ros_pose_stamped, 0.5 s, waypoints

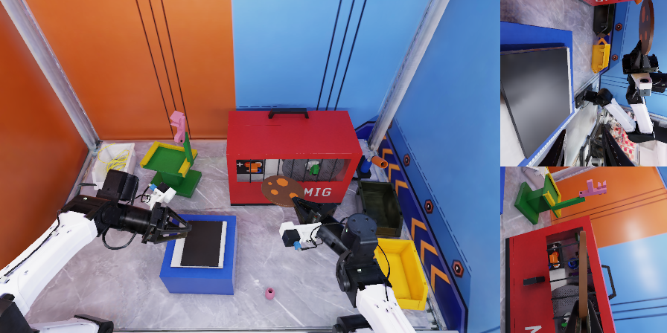R 288 -182 249, 79 62 -5, 20 -17 96, 6. L 225 100 217, 0 -89 -45, -1 -45 89, 35. Camera -127 -58 873, 65 -1 -76, -1 -100 0
right_pose: {position: {x: 0.2880, y: -0.1820, z: 0.2492}, orientation: {x: 0.400, y: 0.605, z: 0.653, w: 0.217}}
right_gripper: {position: 0.0058}
left_pose: {position: {x: 0.2245, y: 0.0998, z: 0.2175}, orientation: {x: 0.853, y: -0.002, z: 0.003, w: 0.522}}
left_gripper: {position: 0.0348}

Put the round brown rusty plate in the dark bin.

right_pose: {position: {x: 0.2925, y: -0.3125, z: 0.2145}, orientation: {x: 0.658, y: 0.440, z: 0.520, w: 0.322}}
right_gripper: {position: 0.0000}
left_pose: {position: {x: 0.2247, y: 0.1000, z: 0.2171}, orientation: {x: 0.853, y: -0.001, z: 0.003, w: 0.522}}
left_gripper: {position: 0.0359}
